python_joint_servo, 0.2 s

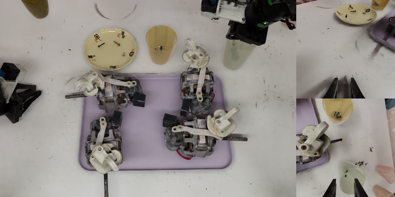R joints 10 108 101 -59 -12 -67, 440 -198 185, 34 26 -90, 93 -24 28, 26. L joints 21 110 36 21 54 46, 369 302 18, 62 -62 -48, -70 -71 1, 18. Camera -2 1 728, 44 -1 -90, -1 -100 0
right.servo_j([0.174, 1.891, 1.767, -1.034, -0.204, -1.164])
right.gripper.move(0.026)
left.servo_j([0.370, 1.924, 0.636, 0.371, 0.938, 0.808])
left.gripper.move(0.018)

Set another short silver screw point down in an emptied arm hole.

left.servo_j([0.366, 1.933, 0.626, 0.395, 0.932, 0.795])
